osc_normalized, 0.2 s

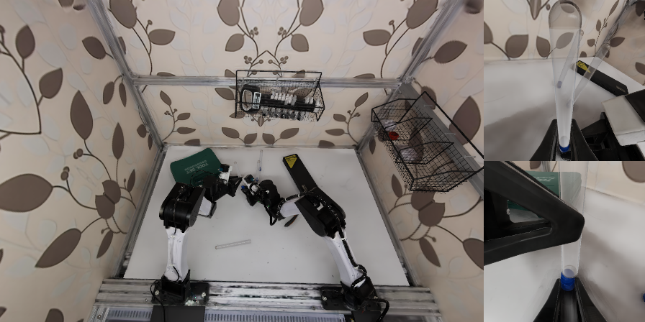R 450 80 12, 60 69 -41, 75 -66 -1, 14. L 466 107 79, 69 -70 -20, -63 -71 32, 14. Camera -98 69 918, 63 3 -78, 2 -100 -1

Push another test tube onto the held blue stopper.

[0.000, 0.000, 0.000, 0.000, 0.000, 0.000, 1.00, -0.002, 0.001, 0.003, 0.000, 0.000, 0.000, 1.00]
